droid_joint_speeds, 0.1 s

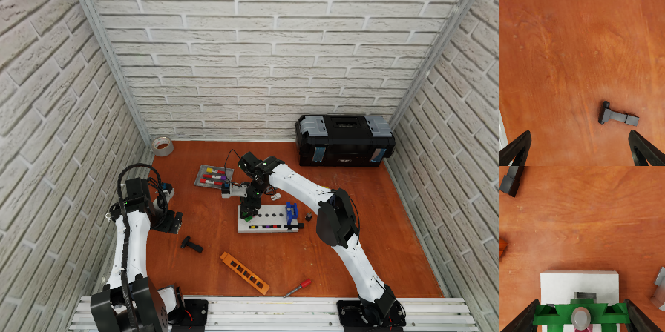R joints 44 139 128 -67 -22 -43, 333 101 78, -13 41 -90, 99 1 -14, 76. L joints 19 68 53 -55 11 28, 250 357 133, 36 -7 -93, -18 -98 0, 93. Camera -118 80 895, 62 0 -78, 0 -100 1

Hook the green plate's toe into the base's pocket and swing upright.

[-0.01, 0.04, 0.04, 0.00, 0.03, -0.02, 0.63, 0.00, 0.00, 0.00, 0.00, 0.00, 0.00, 0.00]
